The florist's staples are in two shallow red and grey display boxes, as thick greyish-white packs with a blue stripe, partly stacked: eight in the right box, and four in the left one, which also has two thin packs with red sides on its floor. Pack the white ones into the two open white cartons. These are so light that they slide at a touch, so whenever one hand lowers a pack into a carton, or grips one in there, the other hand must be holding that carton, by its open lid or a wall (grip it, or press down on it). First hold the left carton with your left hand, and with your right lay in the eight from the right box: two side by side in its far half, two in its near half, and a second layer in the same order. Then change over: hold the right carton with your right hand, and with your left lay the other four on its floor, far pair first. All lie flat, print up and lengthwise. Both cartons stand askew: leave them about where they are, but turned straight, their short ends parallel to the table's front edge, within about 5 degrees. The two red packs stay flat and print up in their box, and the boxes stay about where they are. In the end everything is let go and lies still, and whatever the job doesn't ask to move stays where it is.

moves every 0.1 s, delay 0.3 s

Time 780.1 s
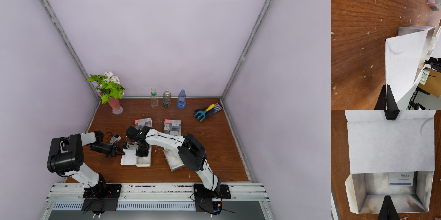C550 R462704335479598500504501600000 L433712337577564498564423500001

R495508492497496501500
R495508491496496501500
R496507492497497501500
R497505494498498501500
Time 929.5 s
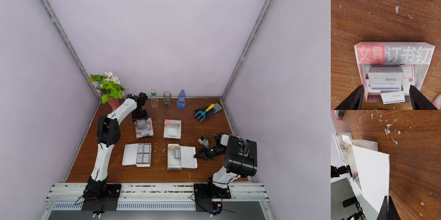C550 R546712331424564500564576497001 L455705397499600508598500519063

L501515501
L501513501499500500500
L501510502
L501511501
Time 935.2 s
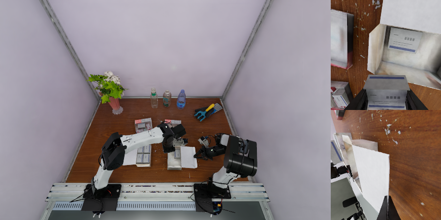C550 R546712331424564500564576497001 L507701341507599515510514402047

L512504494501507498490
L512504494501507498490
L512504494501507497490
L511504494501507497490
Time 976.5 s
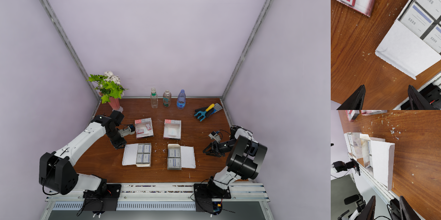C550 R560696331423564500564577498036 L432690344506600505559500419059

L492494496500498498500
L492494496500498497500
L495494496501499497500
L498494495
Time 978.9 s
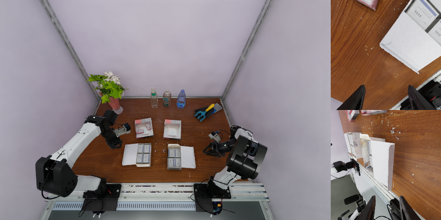C550 R560696331423564500564577498036 L428688343509599505561499421059

hold
hold
hold
hold
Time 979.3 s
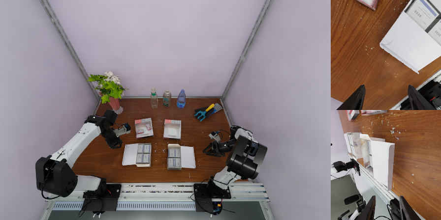C550 R560696331423564500564577498036 L428688343509599505561499421059

done
